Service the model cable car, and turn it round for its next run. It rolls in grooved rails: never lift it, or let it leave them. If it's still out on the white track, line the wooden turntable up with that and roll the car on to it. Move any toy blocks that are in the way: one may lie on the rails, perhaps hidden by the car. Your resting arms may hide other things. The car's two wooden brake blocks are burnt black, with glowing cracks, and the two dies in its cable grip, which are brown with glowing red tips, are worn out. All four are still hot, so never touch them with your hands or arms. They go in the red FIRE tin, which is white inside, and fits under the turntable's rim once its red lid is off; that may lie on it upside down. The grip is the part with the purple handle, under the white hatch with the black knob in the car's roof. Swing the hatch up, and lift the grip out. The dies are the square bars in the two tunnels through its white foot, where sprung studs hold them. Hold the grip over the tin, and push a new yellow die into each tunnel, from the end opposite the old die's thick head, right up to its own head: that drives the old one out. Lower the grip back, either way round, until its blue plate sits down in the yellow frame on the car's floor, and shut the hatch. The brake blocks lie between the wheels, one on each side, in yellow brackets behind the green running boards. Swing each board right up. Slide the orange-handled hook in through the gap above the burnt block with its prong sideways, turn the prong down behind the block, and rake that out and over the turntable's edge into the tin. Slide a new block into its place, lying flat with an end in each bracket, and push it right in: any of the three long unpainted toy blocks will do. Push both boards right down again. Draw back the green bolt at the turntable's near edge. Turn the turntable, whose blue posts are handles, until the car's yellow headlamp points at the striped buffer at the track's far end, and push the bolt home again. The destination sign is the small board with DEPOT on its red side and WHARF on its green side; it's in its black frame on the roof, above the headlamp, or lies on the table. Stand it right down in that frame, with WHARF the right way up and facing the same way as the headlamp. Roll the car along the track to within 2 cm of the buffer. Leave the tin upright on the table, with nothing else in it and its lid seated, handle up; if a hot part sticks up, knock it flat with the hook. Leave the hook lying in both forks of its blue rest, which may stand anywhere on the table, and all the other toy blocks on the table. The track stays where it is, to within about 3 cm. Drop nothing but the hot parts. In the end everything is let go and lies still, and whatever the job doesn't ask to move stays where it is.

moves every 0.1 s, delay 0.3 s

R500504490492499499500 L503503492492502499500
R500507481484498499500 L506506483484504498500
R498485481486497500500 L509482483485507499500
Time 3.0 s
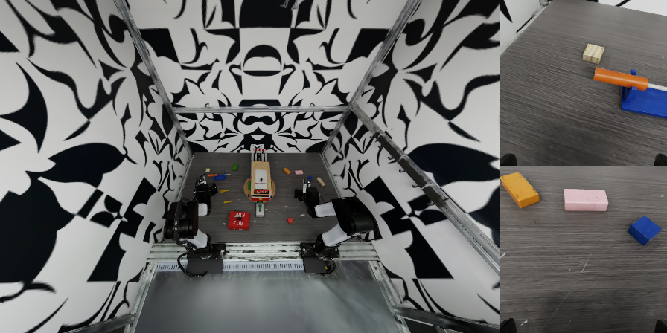C553 R592716369508554584599486500091 L424709370475545586595496530092

R496460488491495502500 L510457488490510499500
R494444486495494504500 L514443483493514500500
R494443477494492505500 L517445472493517500500
R493451463492491505500 L521457457490518500500
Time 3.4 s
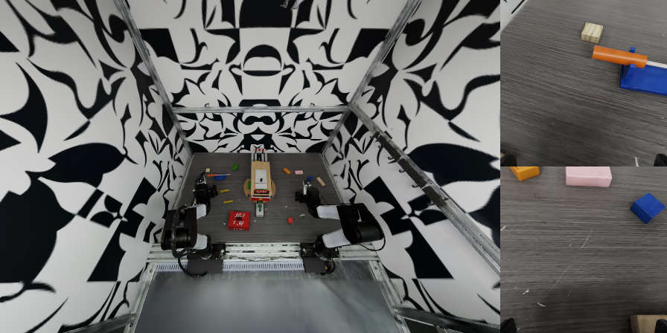C553 R592715364507563578599486503091 L426707365479555581596497527092

R492456455490490505500 L525464451488519500500
R490458451490489505500 L527466448488519500500
R490457449491489506500 L528466447489519500500
R489458447492490506500 L528466445490518500500
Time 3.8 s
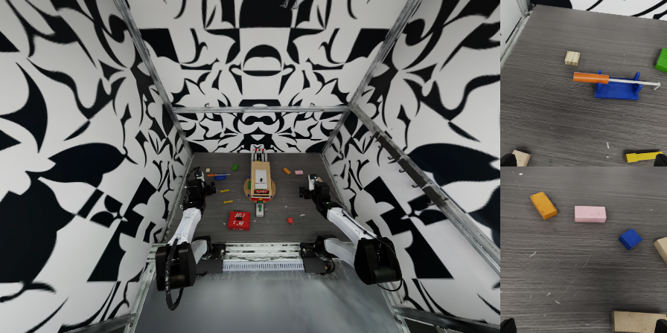C553 R591694359499561579599490508091 L430686358490554584599497513092

R489458445492490506500 L528467444491517500500
R489456446494491505500 L527464446493515500500
R490453448495492505500 L526462448494513501500
R491454455498493504500 L524460454497512501500
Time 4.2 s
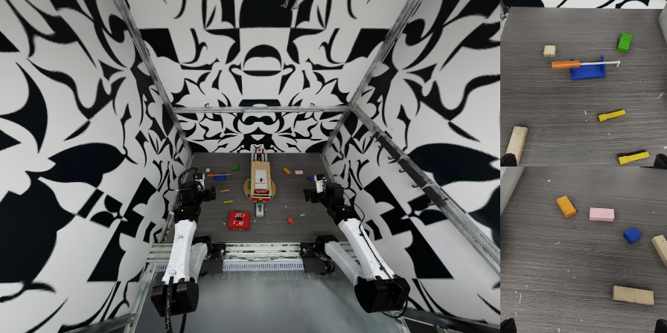C553 R589678346489563577598496517091 L437673344504558581600498497092

R493455461500494503500 L521462460498510501500
R493465471500495502500 L516470470499508501500
R493470477501495502500 L514474477501507501500
R494481485501496502500 L506484486501504501500
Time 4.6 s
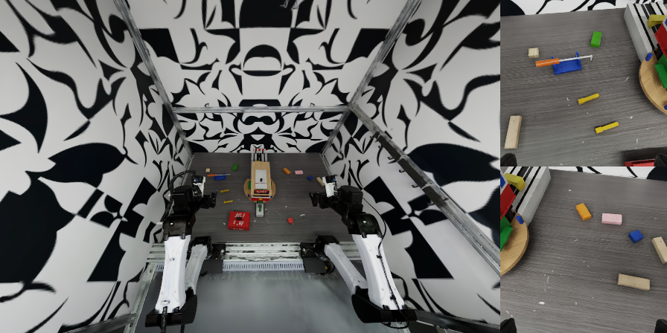C553 R587660333482561577597499523091 L444658330513558580599498485092

R495489490501497501500 L501490491
R496494494 L499493495
R497493496 L499492497
R498492497 L499491498
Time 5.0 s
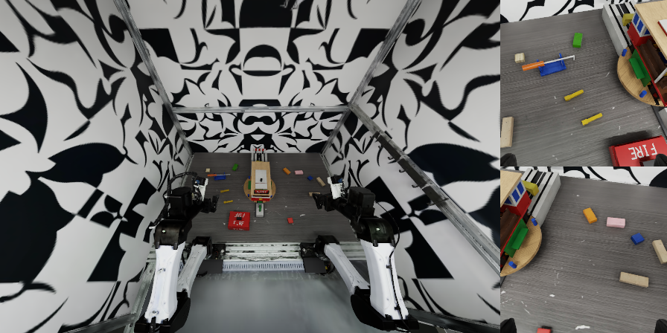C553 R586652328479560577597500526091 L449652324520559578597499476092

R498491497 L499490498
R498491497 L499491498
R498492498 L499493499
R499495499 L499497499
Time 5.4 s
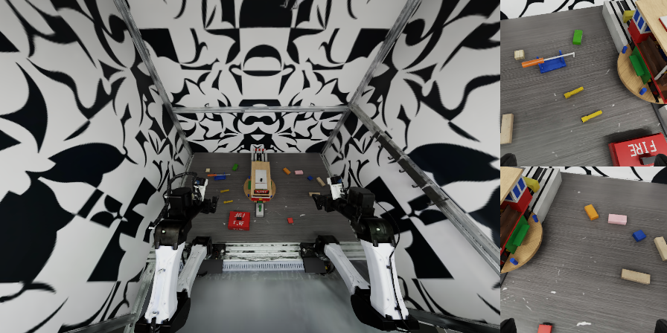C553 R586653327479561576597501526091 L449652323520559578597499476092

hold
hold
hold
hold
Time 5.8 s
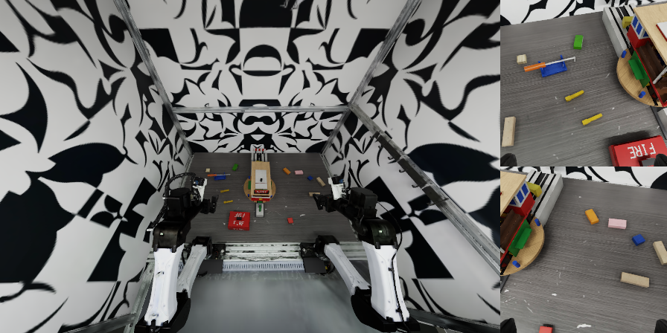C553 R585651327478559577596500527091 L449650323520558579597499476092

L501500501
hold
hold
hold
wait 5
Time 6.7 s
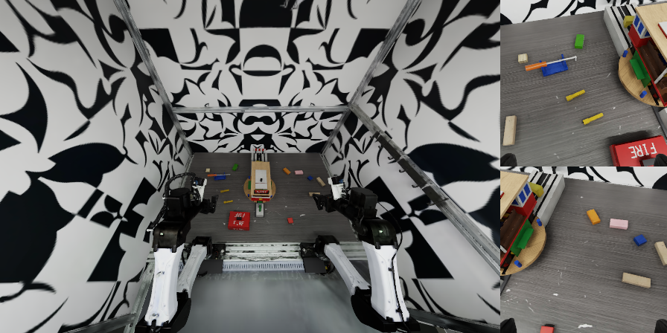C553 R585651327478559577596500528091 L448650323519558579597500477092

hold
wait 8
R503503499499505500460
R506505498499510500460
R499509494499508500464
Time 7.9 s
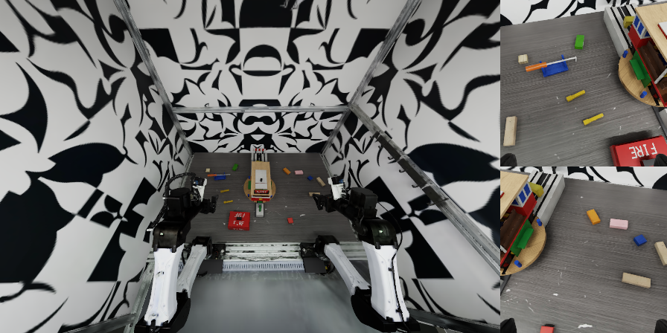C553 R585651327478559577596500528091 L448650323519558579597500476092

R494511491500506500484
R490515489499504500492
R491519491498504500500
R490520492498504500500
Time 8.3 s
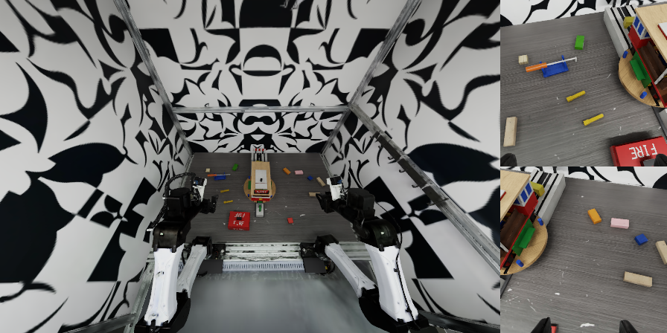C553 R582651325477559577596500528040 L448650323519557580597500476092

R489520493498504500500
R478518491499498500500
R469517490500493501500
R452524485499484499500
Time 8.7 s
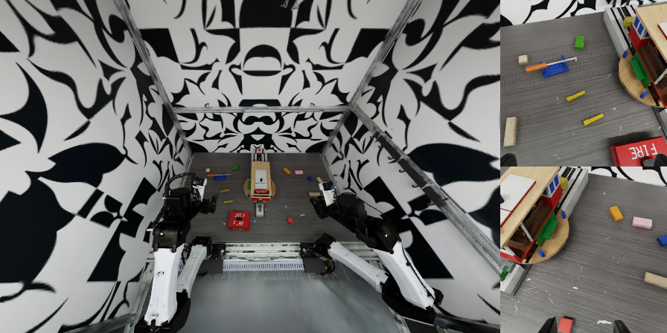C553 R573654321469560574592501538036 L448650323519557580597500476092

R438529481499477497500
R429530481500472497500
R426529482501470498500
R426528487501469500500
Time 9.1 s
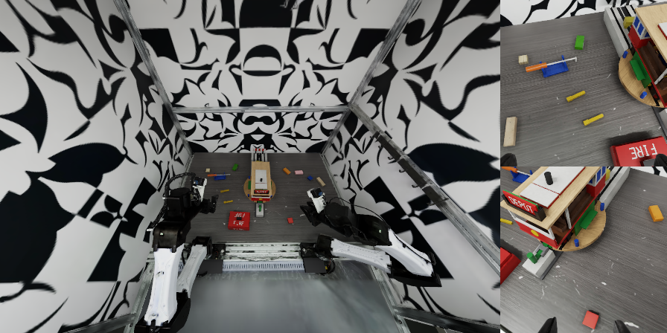C553 R560659314454561564582502557036 L448650323519557580597500476092

R425526488502466500500
R425527492502465500500
R427528495502465500500
R429529499501467500500
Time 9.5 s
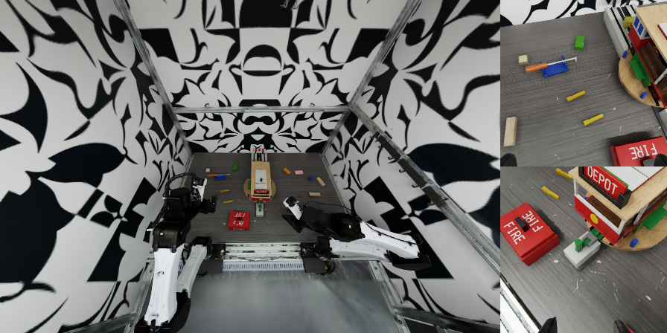C553 R538670309442567546562499579036 L448650323519557580597500476092

R430531501500468499500
R432527506500471500500
R431521511500474501500
R434512515501479504500
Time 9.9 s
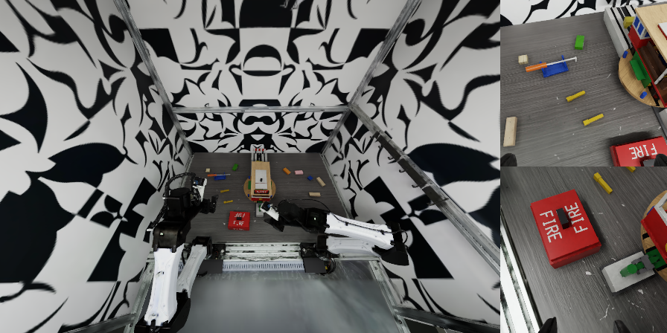C553 R516684310438575524534498594036 L448650323519558580597500476092

R440510516501483504500
R455507513501488504500
R467506510501492503500
R482502504500495503500
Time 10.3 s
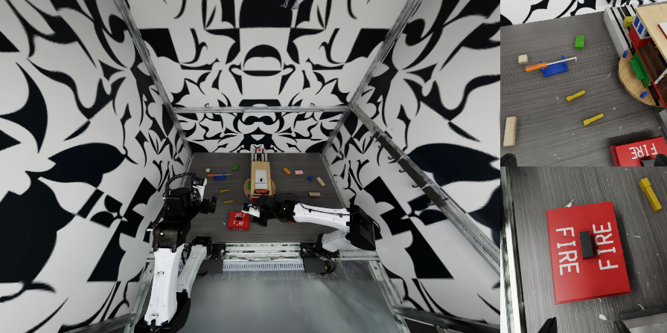C553 R496695314439579506512501599036 L448650323519558579597500476092

R490499501500497502500
R496498500
R497498500
hold
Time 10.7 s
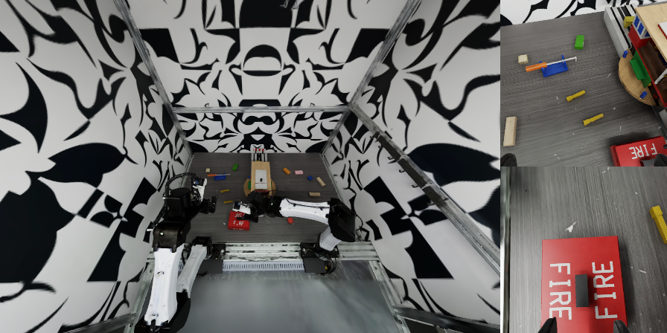C553 R486698317438578502504501600036 L448650323519558579597500476092

hold
hold
hold
R493506500501499502500
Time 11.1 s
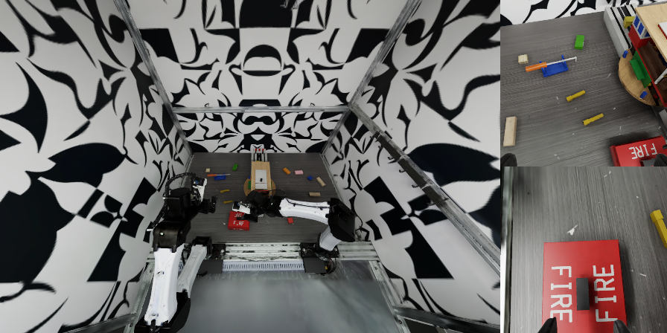C553 R486698317437578501503501600036 L448650323519558579597500476092

R487511499502499504500
R488520496501498502500
R492528493499498499500
R498524492499498497500
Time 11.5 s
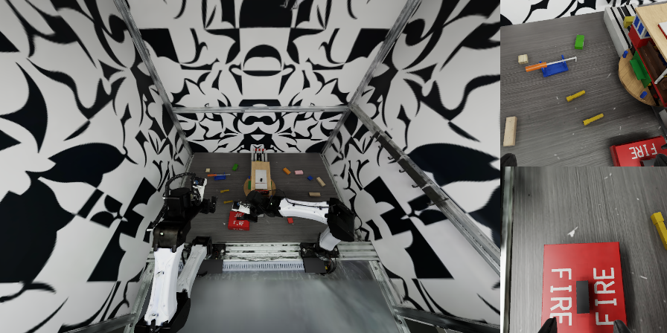C553 R484698318436577501503501600036 L448650323519558579597500476092

R502519491499499497500
R504511492
R503507494500499500500
R503511494
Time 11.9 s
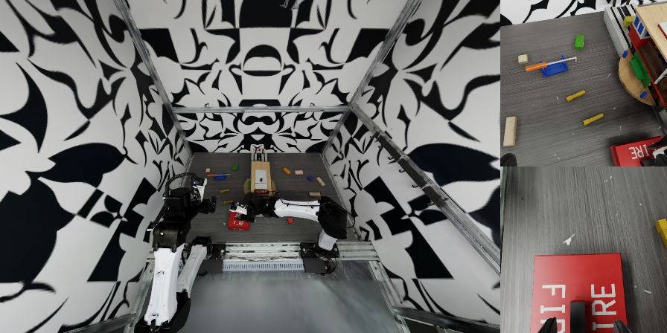C553 R481703319435576501502501600036 L448650323519558579597500476092

R503516493
R503519493499500497500
R504522492498500496500
R504522492498500496500
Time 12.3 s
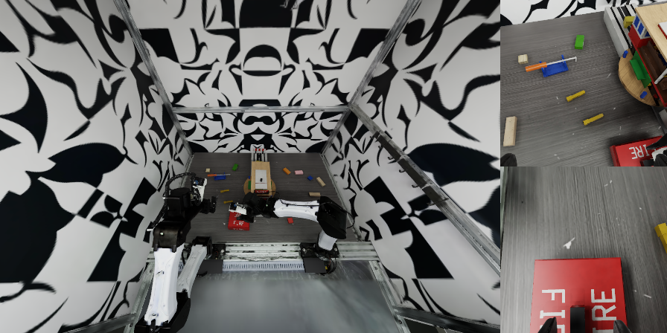C553 R480703319434575502502500600036 L448650323519558579597500476092

R504520492499500497500
R504518492499500497500
R505518492499500497500
R506516493499500497500
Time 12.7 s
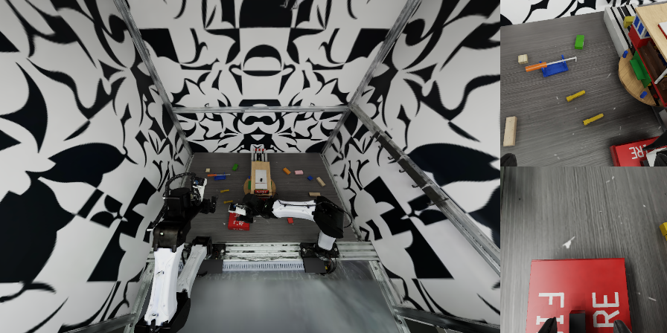C553 R479706319434575501502500600036 L448650323519558579597500476092

R507515493498500497500
R507514493498500496500
R507514493498500496500
R507513493498500496500
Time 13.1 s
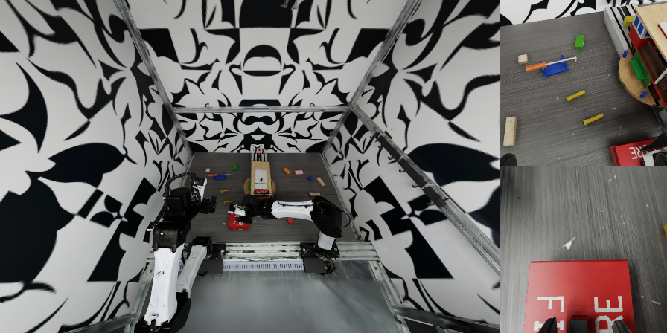C553 R478707318434575501501500600036 L448650323519558579597500476092

R507512493499500497500
R507511493499500497500
R505508495
R502502499
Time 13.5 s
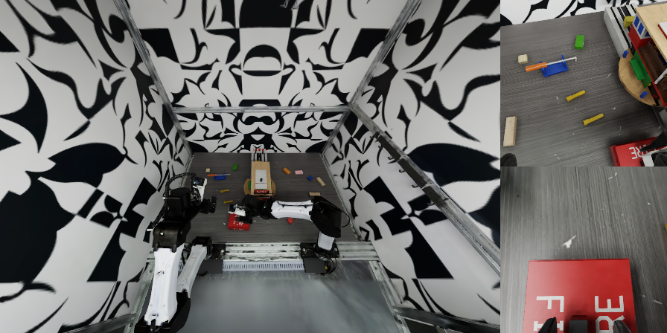C553 R479708318434575501501500600036 L448650323519558579597500476092

hold
hold
hold
hold
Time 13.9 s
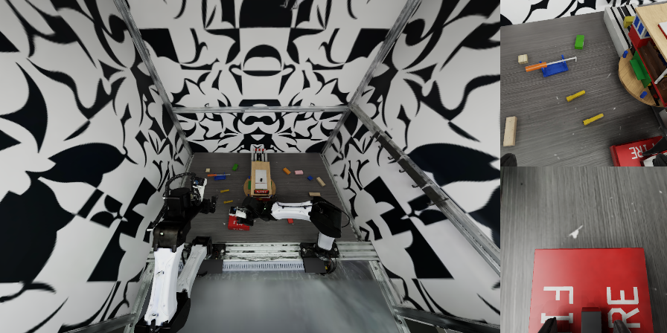C553 R480710316436577499501501600036 L448650323519558579597500476092

R501500501500501500463
R501500501500500500463
R500500501500500500486
R501500499500500500489
R501500499500500500489
R501500500500500500489
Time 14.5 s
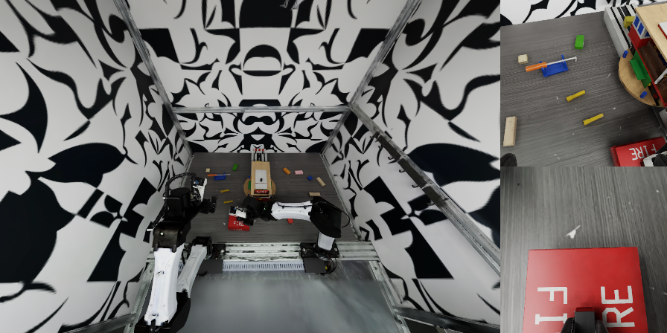C553 R480711317436577500502501600011 L448650323519558579597500476092

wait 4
R502498499499500499490
R503497498499500498490
R502491499
R501486499500500500490
R501486499
R500487500
R499487500
R499487500
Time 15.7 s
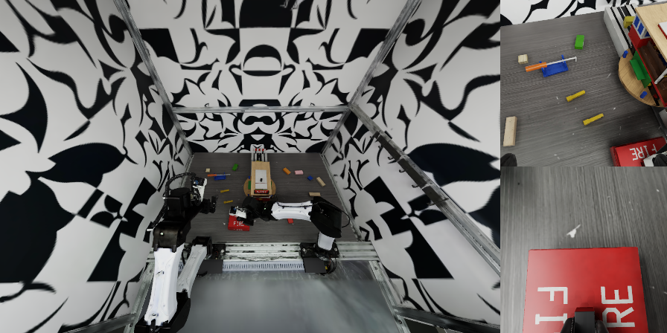C553 R480710317436577500502501600012 L448650323519558579597500476092

R499487500
R499487500
R498487501
R496488501
R495489502
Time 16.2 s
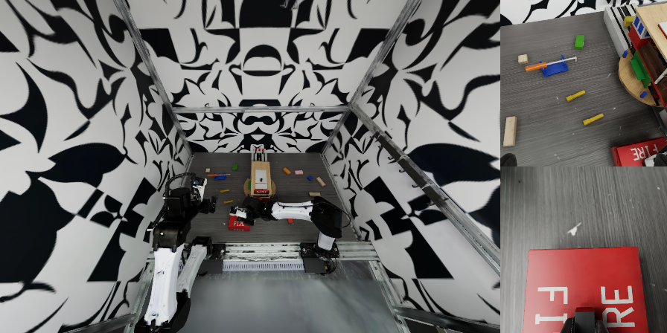C553 R481710316437578500502502600012 L448650323519558579597500476092

R494491502
R494493502
R495495502
R496497501
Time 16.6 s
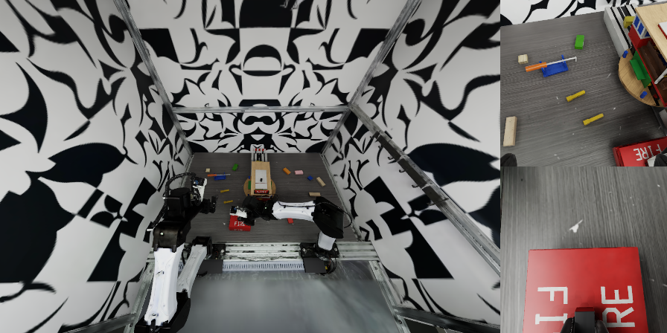C553 R482709316438579499502502600012 L448650323519558579597500476092

R497497501
R497497501
R497498501
R498498501
hold
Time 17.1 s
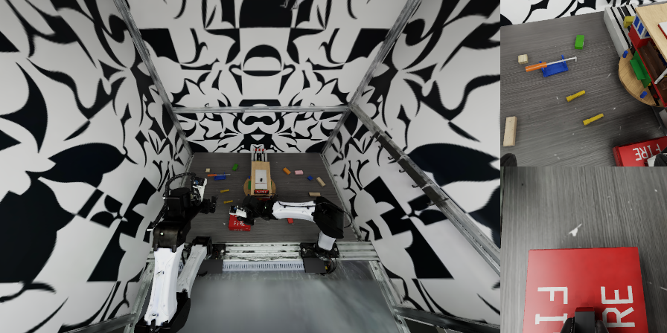C553 R481708316437578500502502600012 L448650323519558579597500476092

hold
hold
hold
hold
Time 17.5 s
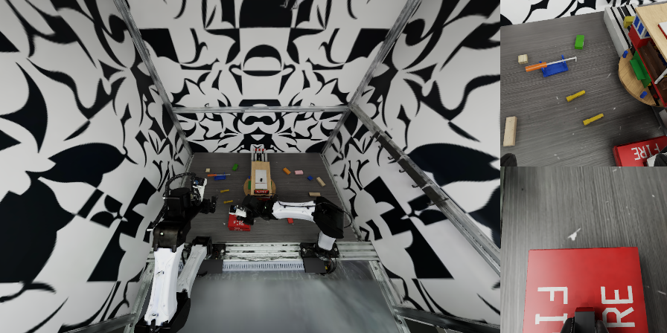C553 R480707317436577500502501600012 L448650323519558579597500476092

R507494498498501496490 L512512496499513506460
R513487497496503492490 L524524492497526512460
R520467501497507494490 L525535492493536518460
R525452505499510498490 L519538494490540521471
R542457505500512498490 L513537496487542523481
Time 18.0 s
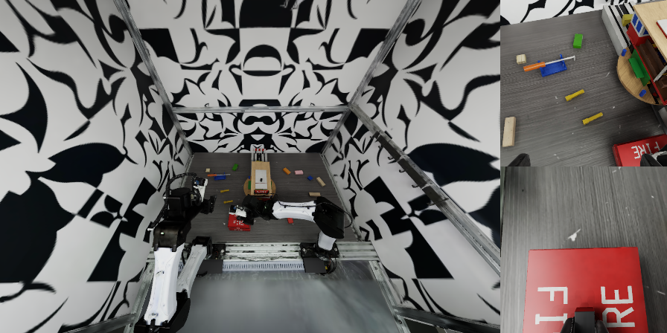C553 R480706317437577500502501600012 L450652323522559578596502472063

R555469505499513497490 L513537494485545523495
R567492505498514494490 L515532491485548522500
R576515503496514491490 L514523490487548521500
R578530500494512489490 L514518493489548520500
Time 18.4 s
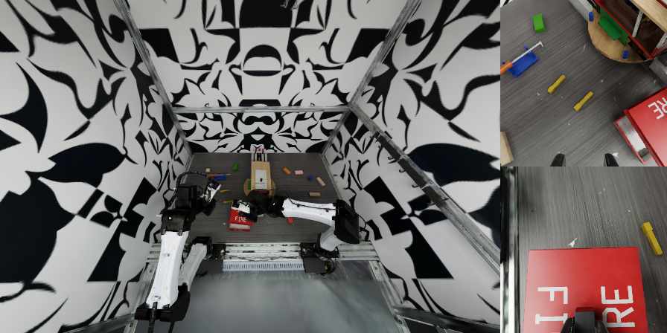C553 R486688317433574506509500600012 L455663324534573559578513439025

R577532499494511489490 L515518494489548520500
R574530499495510491490 L521525504492541518500
R571529498495508492490 L528530513494536516500
R564528498495507493490 L531541509496524510500
